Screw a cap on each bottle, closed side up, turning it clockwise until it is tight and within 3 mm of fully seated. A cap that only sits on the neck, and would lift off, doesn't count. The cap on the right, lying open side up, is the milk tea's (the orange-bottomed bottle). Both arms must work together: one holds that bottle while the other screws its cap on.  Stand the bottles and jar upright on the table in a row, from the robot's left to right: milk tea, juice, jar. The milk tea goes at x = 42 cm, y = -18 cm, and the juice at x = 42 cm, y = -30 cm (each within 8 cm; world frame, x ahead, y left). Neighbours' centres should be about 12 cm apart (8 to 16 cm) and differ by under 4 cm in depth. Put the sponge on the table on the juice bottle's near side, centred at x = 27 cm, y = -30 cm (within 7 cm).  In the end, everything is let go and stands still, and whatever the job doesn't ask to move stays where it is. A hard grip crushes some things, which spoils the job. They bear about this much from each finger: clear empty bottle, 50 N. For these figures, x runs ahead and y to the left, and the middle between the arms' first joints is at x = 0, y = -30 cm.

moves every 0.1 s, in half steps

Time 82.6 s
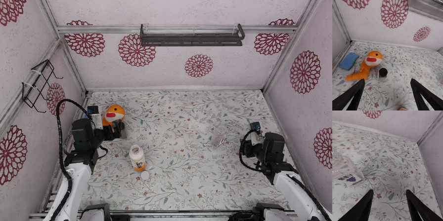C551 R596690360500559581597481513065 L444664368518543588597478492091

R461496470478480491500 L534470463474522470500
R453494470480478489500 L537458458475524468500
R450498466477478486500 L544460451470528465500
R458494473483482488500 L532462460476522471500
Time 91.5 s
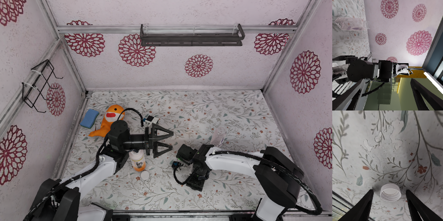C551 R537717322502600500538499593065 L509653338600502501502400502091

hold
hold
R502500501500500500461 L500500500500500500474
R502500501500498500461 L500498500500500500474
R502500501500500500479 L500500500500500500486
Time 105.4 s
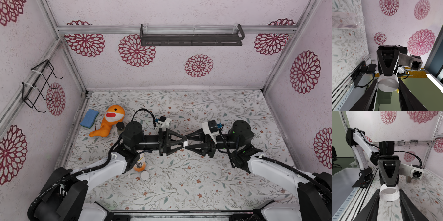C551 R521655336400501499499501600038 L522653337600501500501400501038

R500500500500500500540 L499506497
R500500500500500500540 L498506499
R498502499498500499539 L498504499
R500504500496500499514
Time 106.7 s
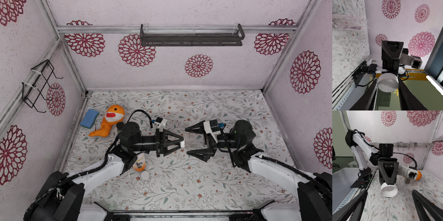C551 R523653337400500500500498600090 L518654337600503504503400503038

R520532492492504493500 L442496497485488518490
R513548487491506491500 L445504501477484526490
R504558487491508491500 L449506502471480530490
R497570489489510488500 L454504506470476534490
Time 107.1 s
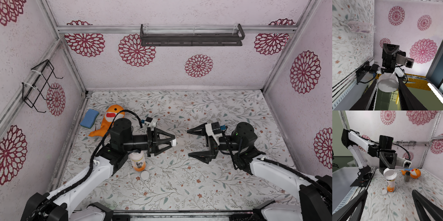C551 R524656336400501502502499600090 L510652338598514512513401512038

R492574493490514486500 L453508508466472537490
R486574491492516487500 L451514507464470539490
R485578493492518487500 L449518506463468540490
R487580496492520487500 L446520503463466540490
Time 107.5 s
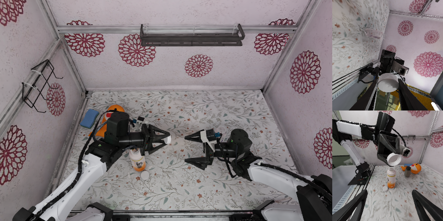C551 R521665334400506507507501600090 L504651340592532522526407528038

R487576500494520487500 L444518503463466540490
R487574502494522485500 L443520500464466539490
R485574501494522485500 L441522499464466539490
R482572498496520486500 L443530500463466540490
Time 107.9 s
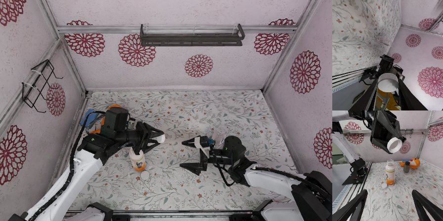C551 R518672333402510514514502599090 L498652341581551530536418544038

R479570499496520486500 L443532500461464540490
R477566501496522486500 L442532497461464540490
R475560500498522487500 L443530494462464538490
R473558499498522487500 L444530492462464538490
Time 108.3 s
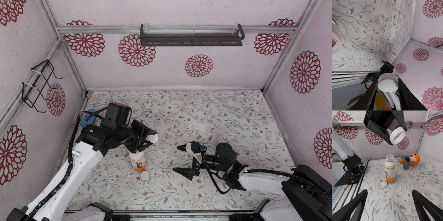C551 R512679331403515520521502598090 L491655343564569533541433562038

R472558501496522486500 L444530490462464538490
R472558501496522486500 L443528487462464538490
R472554501496524488500 L443526487462464538490
R472548503496524488500 L442524485464464539490
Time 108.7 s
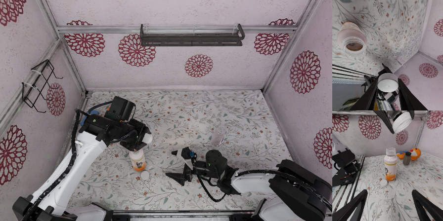C551 R506687329406521526527501596090 L485658344547583530540450577038

R468542506497524491500 L442524485464464539490
R467536510499524491500 L441524482464464539490
R469532511499522491500 L443522481465464537490
R480526508498518493500 L453516478471472530490
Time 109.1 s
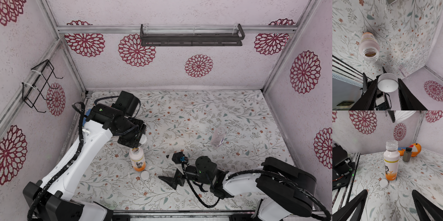C551 R500692328409526533534500594090 L479662345529593523535467588038

R487522508500516494500 L457512477475474525490
R489524507498516493500 L461510477478478522490
R488526504498512493500 L465508480478480520490
R491524503497510495500 L467506478481482519490
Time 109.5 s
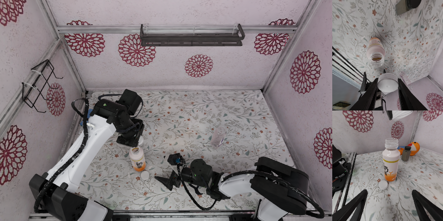C551 R497694328411527538539499592090 L475663345519596518530476593038

R492524504497510495500 L468506481481484519490
R491522501497510495500 L469504479481484519490
R489520501497510495500 L470504482481484519490
R493518502497508495500 L473502480484486516490
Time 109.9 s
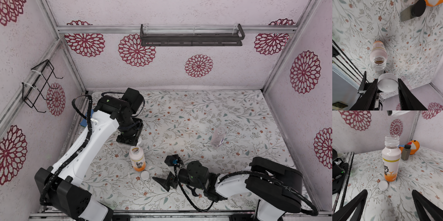C551 R495695328413528540542499591090 L473664345512598514526483595038

R499518502497506495500 L476500477487488513490
R504516501497506495500 L480498477491492509490
R504516501497504495500 L482498479491492508490
R504516499497502495500 L484498480492494506490
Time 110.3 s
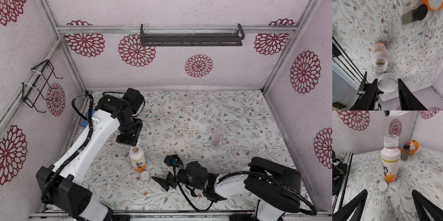C551 R495696329413528542543499590090 L472665345510599513524485596038

R504516499 L485498480492494506490
R503516499 L485498480492494506490
R503516499 L486498478492496506490
R504516499 L486498478492496506490
R504516499 L486498478492496506490
R504516499 L485498480492496506490
R503516499 L485498480492494506490
R504516499 L486498478492496506490
R504516499 L486498478492496506490
R504516499 L485498480492496506490
R504516499 L485498480492496506490
R503516499 L485498480492496506490
R504514499 L486498478492496506490
R503512499 L486498478492496506490
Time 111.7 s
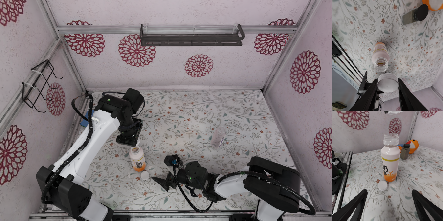C551 R495696329414529542543499590090 L472665345509599513524485596038

R503510499 L487496481492496506490
R503510499 L489496484494496506490
R503510499 L488496485494496504490
R503510499 L490498486494496504490
